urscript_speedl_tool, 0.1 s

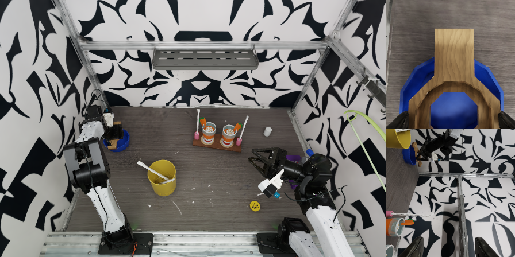R 215 585 364, -91 0 42, -1 -100 -2, 51. L -388 797 618, -2 87 50, 100 -2 7, 80. Camera 883, 1 77 64, 100 -1 0

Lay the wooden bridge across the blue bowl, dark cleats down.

speedl(in_tool([0.000, 0.000, 0.000, 0.00, 0.00, 0.00]), a=5) # right
rq_move(110) # right
speedl(in_tool([-0.032, 0.001, 0.053, -0.02, -0.01, 0.02]), a=5) # left
rq_move(59) # left
